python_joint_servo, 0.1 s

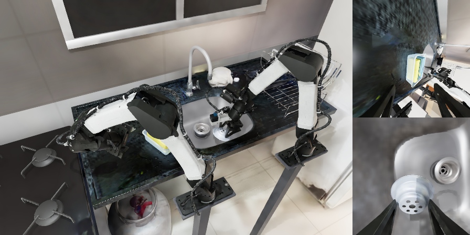R joints 27 108 48 -16 -16 -52, 275 -40 -40, 8 35 -93, 99 -16 2, 60. L joints 53 117 86 -81 47 30, 286 405 110, 43 -64 -64, 34 -54 77, 75. Camera -346 503 794, 66 -31 -69, -42 -91 0
right.servo_j([0.469, 1.893, 0.836, -0.279, -0.281, -0.909])
right.gripper.move(0.060)
left.servo_j([0.923, 2.035, 1.505, -1.411, 0.813, 0.515])
left.gripper.move(0.075)

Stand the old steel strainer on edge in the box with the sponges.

right.servo_j([0.498, 1.801, 0.795, -0.092, -0.438, -0.772])
right.gripper.move(0.049)
left.servo_j([0.895, 1.963, 1.418, -1.403, 0.852, 0.517])
left.gripper.move(0.071)
